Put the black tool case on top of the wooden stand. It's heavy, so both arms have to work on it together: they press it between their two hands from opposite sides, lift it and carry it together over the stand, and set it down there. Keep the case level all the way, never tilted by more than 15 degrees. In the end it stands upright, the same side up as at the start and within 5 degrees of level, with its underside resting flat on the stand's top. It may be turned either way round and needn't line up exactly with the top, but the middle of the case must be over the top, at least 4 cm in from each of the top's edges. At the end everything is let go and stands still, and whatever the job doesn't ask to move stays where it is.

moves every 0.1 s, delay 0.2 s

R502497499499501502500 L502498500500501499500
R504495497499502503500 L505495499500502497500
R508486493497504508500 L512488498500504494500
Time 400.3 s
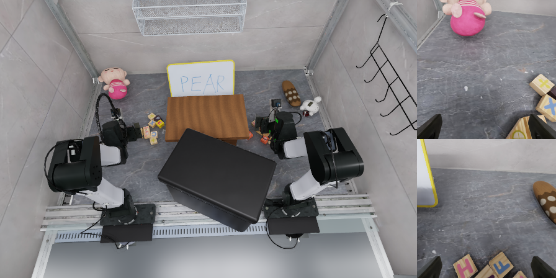C560 R568698396490541591599499511094 L414706387485552584598499518094

R513478489497507512500 L518480497501506490500
R514471483495509516500 L525474495500507486500
R512470479492510519500 L531473494499509483500
R507472473489509521500 L535475491496510481500
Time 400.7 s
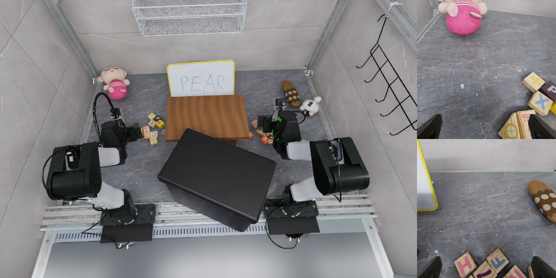C560 R571692394492540591600507506094 L417702386491552585599493515094

R504475469488508521500 L536478488494511481500
R501491475488506516500 L527487490494508485500
R499495472487505515500 L526489488494508486500
R498494468486505515500 L527488486493508485500
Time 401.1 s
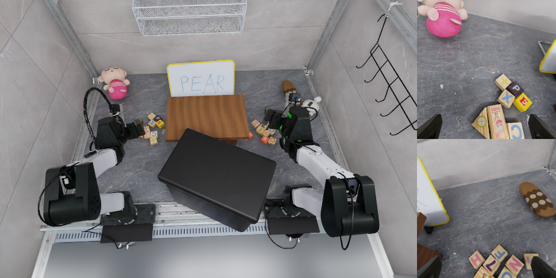C560 R573679387491541591597524498094 L425693384506553585597478507094

R497488471490504513500 L524485489495508487500
R496479469493504513500 L525479490496508487500
R494482466491503514500 L525480488496508487500
R494486465491503513500 L524482487495507487500
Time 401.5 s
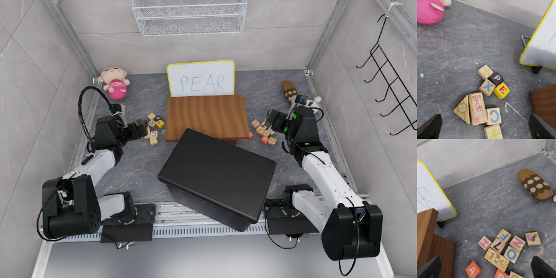C560 R572674378490548587593536491094 L432691380519556580594465502094

R492483462492502513500 L524480485495507487500
R491485459491502512500 L524480485495507487500
R490484456491501512500 L524479484495508487500
R491484454492500512500 L524479483494508487500
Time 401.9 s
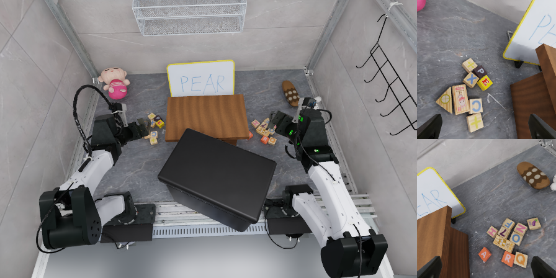C560 R571667367486550585588546488094 L438686376530557577589455499094

R493486453492500512500 L523479483494508488500
R493488452492500512500 L524479482494508488500
R493492463493499509500 L519483486495507490500
R493495463493498508500 L519483485495506490500
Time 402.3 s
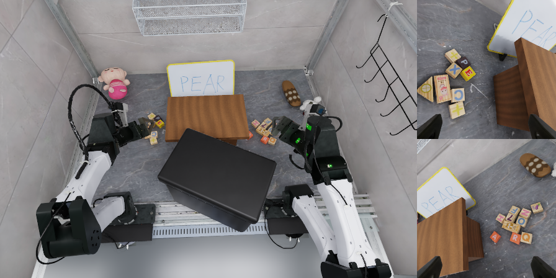C560 R570660356481549585583554487094 L443682372539557572584446497094

R494494460493498508500 L519482484495507490500
R494488453495498510500 L521478481495507489500
R495489463496498508500 L517480485497506491500
R496494462496497508500 L517481484496507491500
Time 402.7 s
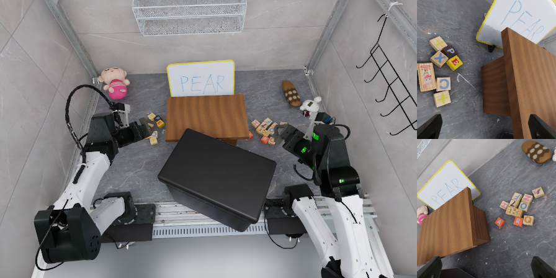C560 R568656345476551583580559487094 L447679368547557567579439496094

R495498459494496509500 L518482482494507490500
R494494451495494510500 L520479480494508489500
R496493461497496508500 L517480484496507491500
R497498461495496509500 L517480482495507491500
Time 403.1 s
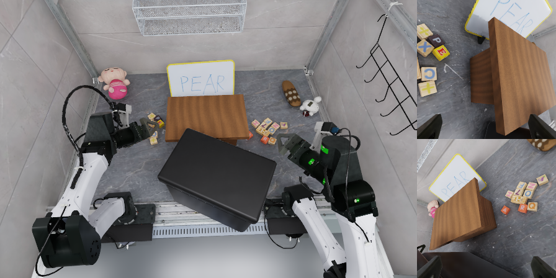C560 R566653333467550580575565491094 L451676363555556562574433496094

R494504458493493510500 L518480480494507490500
R492502452493491512500 L519478477494508489500
R488502449492487513500 L522476472492510488500
R485506449490485514500 L523474468490511487500
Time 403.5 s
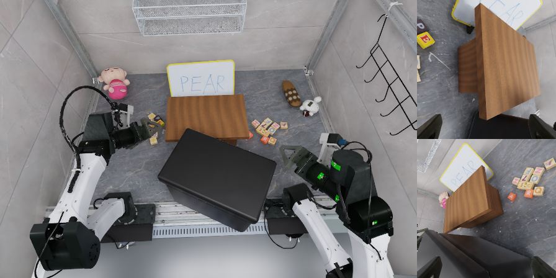C560 R565652322458548577570572493094 L455672359562555556568427496094

R487508461490487511500 L520479474492509489500
R486510463489486511500 L519480472491509489500
R484509463488484512500 L520480469489510488500
R482508461487481513500 L522477465488512487500
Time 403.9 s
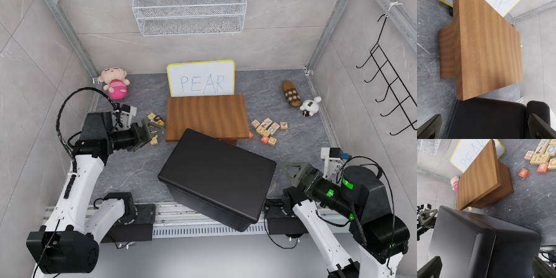C560 R562653310442549565561579496094 L461667351572552545559420497094

R482507461486481513500 L522476463488513486500
R486505470489486510500 L517482470490510489500
R488505474489487509500 L515485472490510490500
R489505476489487508500 L514486474490509491500
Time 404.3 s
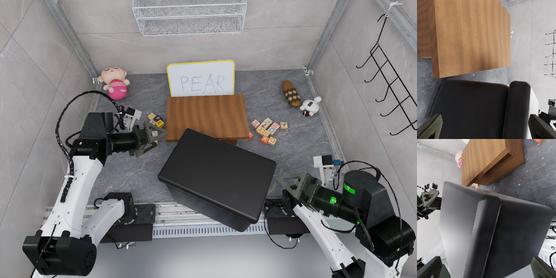C560 R558655302428549550554584496094 L466663344580549534552414500094

R489506477489487507500 L514485475491509492500
R492506482491491506500 L511486480493507493500
R493506484492492505500 L509487483494506494500
R494505485492493504500 L508488485495506494500
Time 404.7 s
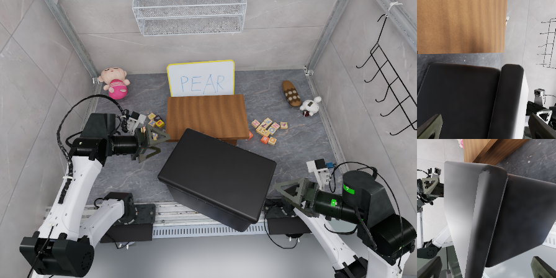C560 R555655297421548537550587494094 L469661339585546525547412504094

R494505485492492504500 L508488484495506494500
R495504486492493504500 L508488485495506494500
R495505487493493503500 L507488485496505495500
R496504488493494503500 L507488486496505495500
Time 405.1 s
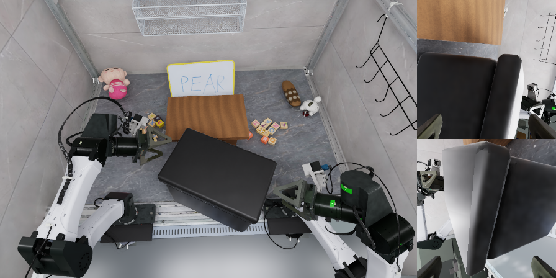C560 R553656294417547530547588492094 L471660336587545520544411507094

R496504488493494503500 L506488486496505495500
R497504490494495502500 L505489489497505495500
R498504492496497502500 L504489491498504496500
R499503494497498501500 L503490493500503497500
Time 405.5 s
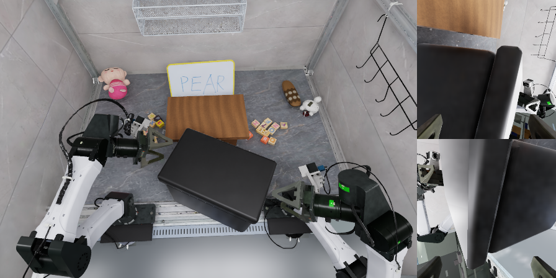C560 R552656292415546524545589490094 L472660333589543516542410509094

R500503494497498501500 L503490494501503497500
R500503495497498501500 L503490494501503497500
R500503495 L503490494501503497500
R500503495 L503491495501502497500
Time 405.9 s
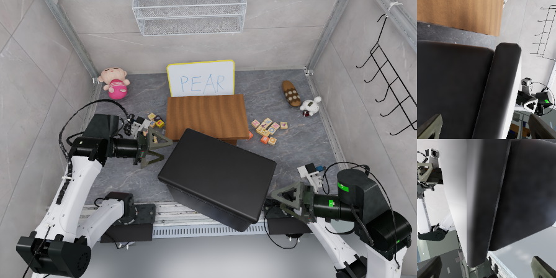C560 R552657291414546523545589489094 L472659333589543515542410510094

R500501497 L502495497
R500501498 L501498498
hold
hold
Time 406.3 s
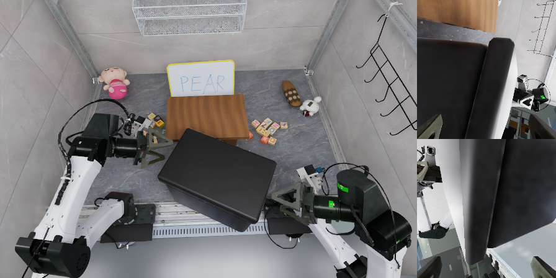C560 R552657290414546521545589488094 L473657332590541513540409508094

hold
hold
R491497512502502503500 L509498503500504498500
R482495523502504506500 L517495506500509496500
R477493527504503509500 L523494504501512494500
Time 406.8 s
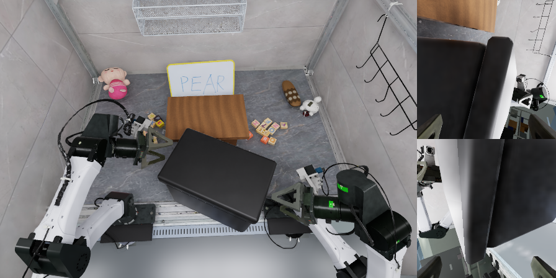C560 R552658290414546520545589488094 L474657331591540512539408508094

R477489526506501511500 L523494505501511493500
R481487518508497510500 L519494501503509494500
R484487513508495509500 L515495499503507494500
R490488508508496507500 L509498500502504496500
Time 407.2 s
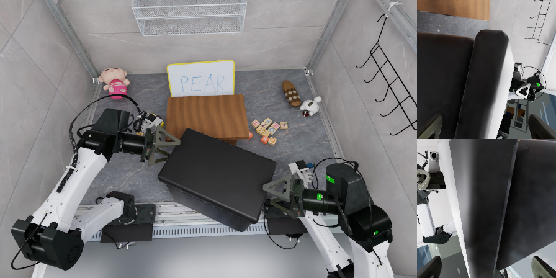C560 R545658298411539523536592485094 L481655331594535499535406504094

R494490505507497504500 L505502502
R497484503506498503500 L502497502
R498478503505499503500 L501491502499499499500
R497474503507499504500 L502486500501501497500
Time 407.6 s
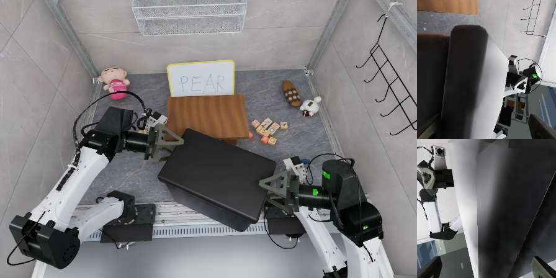C560 R543657299409535522533594488094 L483654331595532497532405501094

R496472503509498504500 L503480498503502494500
R495471503512497505500 L504472495506505490500
R495469502515496506500 L505463492509508487500
R496472503514497506500 L505464492509508487500
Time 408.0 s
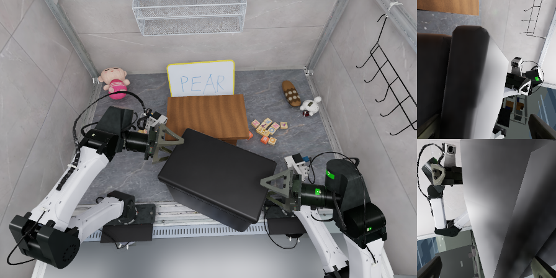C560 R543652299408531522530595492094 L483654331594533497533406503094

R496472503514497505500 L505464492509508487500
R496472503514497505500 L505464492509508487500
R496472503514498505500 L505464492509508487500
R496472503514497505500 L505464492509508487500
R496472503514497505500 L505464492509508487500
R496473502514497505500 L504465492509508487500
R496473503515497506500 L504466492509508487500
R496473503516497506500 L504469492509508488500
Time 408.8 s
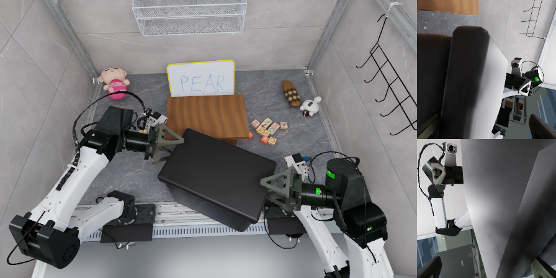C560 R543652298408532522531595491094 L483653331595532497532405503095

R496474503516497506500 L503474491507508489500
R496475504515497506500 L503480490504508490500
R496478505514497505500 L503485490502507491500
R495480505513497505500 L502489490500507493500
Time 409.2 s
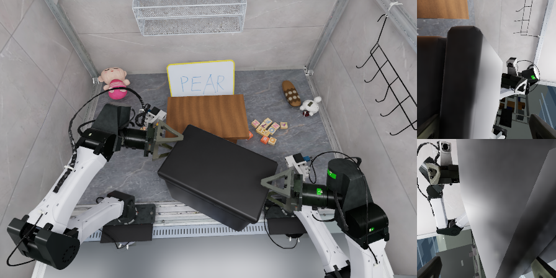C560 R543650298408531522530595493094 L483648332596529499529404496095

R495481505513497505500 L502490489499507493500
R495481505513497505500 L502492489498507494500
R496482505513497505500 L502492489498507494500
R496482505513497505500 L502493489498507494500
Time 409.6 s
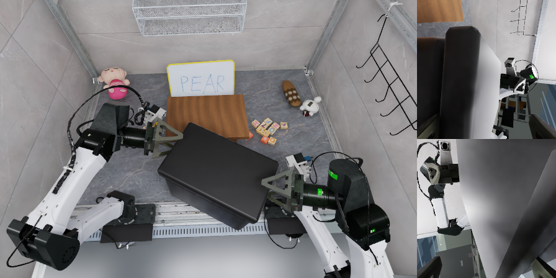C560 R543650298407531522530595493094 L483647332596528500528404494095

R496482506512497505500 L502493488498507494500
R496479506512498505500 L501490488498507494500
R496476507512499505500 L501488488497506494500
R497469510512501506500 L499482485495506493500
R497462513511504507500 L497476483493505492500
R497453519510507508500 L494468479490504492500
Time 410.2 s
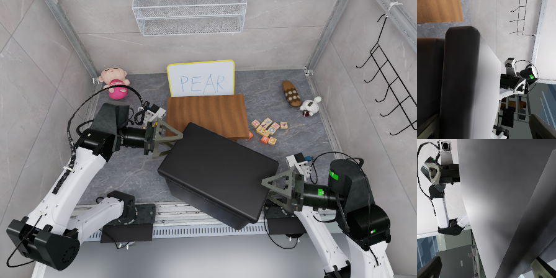C560 R543649297407530523529595494094 L483646332596527500527404494095

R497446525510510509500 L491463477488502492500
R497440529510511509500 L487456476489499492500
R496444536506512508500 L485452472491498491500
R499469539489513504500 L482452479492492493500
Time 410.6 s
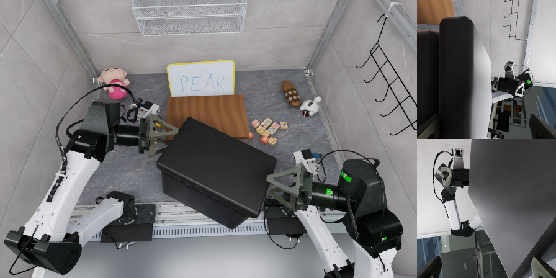C560 R542629298405515529518598510094 L481635329598522503522402497095

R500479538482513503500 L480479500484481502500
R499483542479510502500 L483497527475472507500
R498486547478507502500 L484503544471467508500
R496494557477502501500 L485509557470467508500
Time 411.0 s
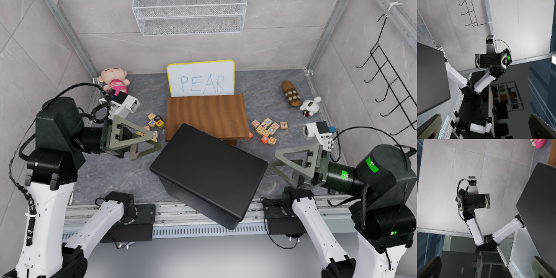C560 R540608304406505534511598518094 L475605312600504502504403476094

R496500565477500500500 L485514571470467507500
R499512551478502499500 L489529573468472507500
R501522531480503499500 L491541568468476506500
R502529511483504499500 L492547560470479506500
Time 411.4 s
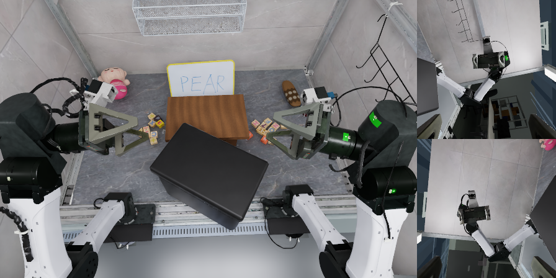C560 R537596320404505529509599512094 L472593313599502516506403477094

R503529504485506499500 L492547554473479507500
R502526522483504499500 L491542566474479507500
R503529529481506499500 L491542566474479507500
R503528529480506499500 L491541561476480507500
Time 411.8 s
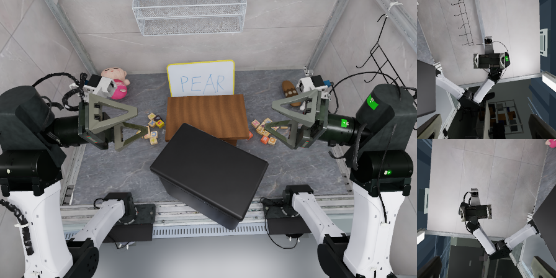C560 R536595320403504525508599515094 L472593318598503517506402483094

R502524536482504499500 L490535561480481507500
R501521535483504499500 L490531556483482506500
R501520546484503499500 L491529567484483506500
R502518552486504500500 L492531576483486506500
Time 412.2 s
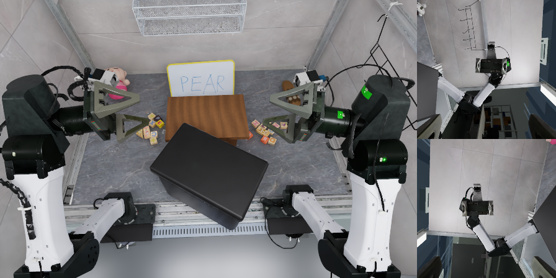C560 R536596325402504522507599512094 L471593324598504520507401488094

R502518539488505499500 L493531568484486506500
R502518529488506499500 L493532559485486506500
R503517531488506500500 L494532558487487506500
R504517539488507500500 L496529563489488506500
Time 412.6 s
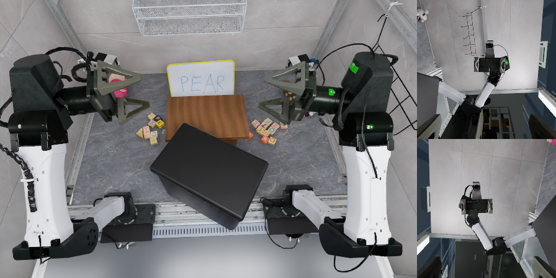C560 R535596338402505519506599509094 L471593337598505520507400493094

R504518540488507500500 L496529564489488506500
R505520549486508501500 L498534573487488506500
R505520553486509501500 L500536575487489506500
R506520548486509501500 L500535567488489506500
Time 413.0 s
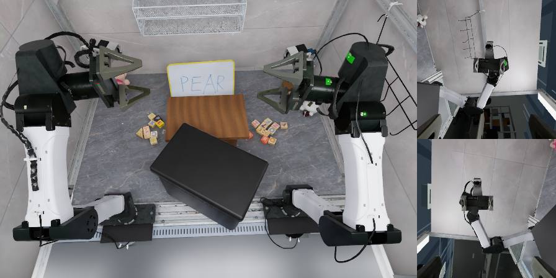C560 R535595346402503517505599513094 L471592347598505518506401491094

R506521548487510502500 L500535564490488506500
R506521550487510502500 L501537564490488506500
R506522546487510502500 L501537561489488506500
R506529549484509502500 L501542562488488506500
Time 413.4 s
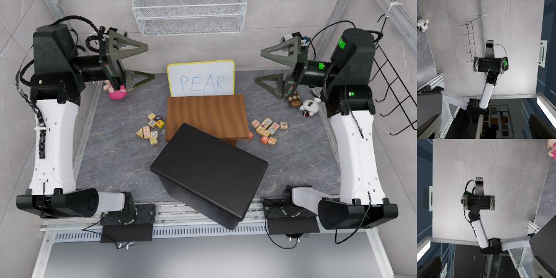C560 R535595357402501518504599515094 L472592359599504516506401489094

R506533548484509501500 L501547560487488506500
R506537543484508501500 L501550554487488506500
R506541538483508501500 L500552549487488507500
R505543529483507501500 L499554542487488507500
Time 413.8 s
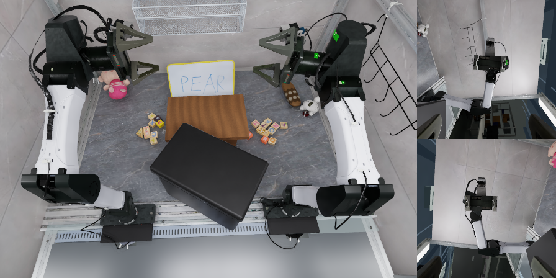C560 R535597368402500518503599516094 L473595368599504514506401488094

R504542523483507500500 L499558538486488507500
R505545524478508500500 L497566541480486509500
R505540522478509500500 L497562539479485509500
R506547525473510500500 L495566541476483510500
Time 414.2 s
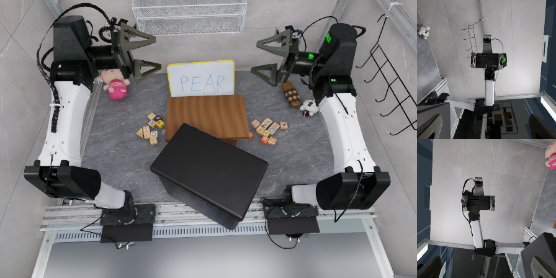C560 R535602371401500517502599516094 L473598371599504512506401486094

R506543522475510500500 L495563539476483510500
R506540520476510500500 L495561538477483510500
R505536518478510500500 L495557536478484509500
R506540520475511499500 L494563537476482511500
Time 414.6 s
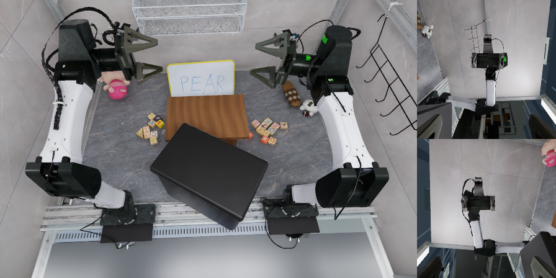C560 R535605373401501517503599511094 L473601373599505513506401490094

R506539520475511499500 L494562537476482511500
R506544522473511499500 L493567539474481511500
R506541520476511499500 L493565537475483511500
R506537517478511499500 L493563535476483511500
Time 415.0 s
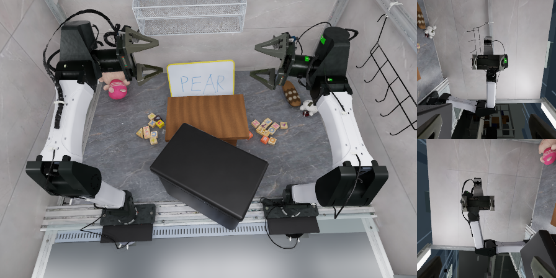C560 R535607374401502517503600506094 L473603374599506515508401493094

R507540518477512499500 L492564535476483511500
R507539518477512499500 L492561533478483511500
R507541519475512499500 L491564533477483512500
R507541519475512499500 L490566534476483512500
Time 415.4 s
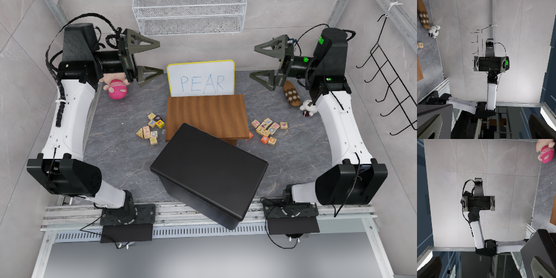C560 R535609375402502517503600503094 L473605376598508516508400497094

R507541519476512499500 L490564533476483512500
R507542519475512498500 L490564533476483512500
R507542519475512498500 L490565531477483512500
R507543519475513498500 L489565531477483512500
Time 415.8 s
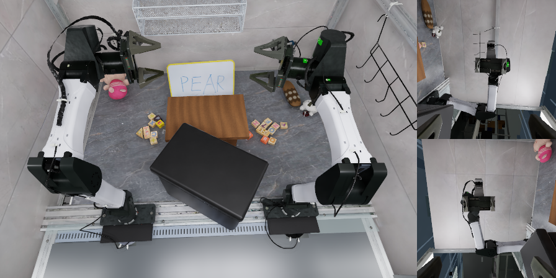C560 R536611376402503518503600499094 L473608377598510518510400501094

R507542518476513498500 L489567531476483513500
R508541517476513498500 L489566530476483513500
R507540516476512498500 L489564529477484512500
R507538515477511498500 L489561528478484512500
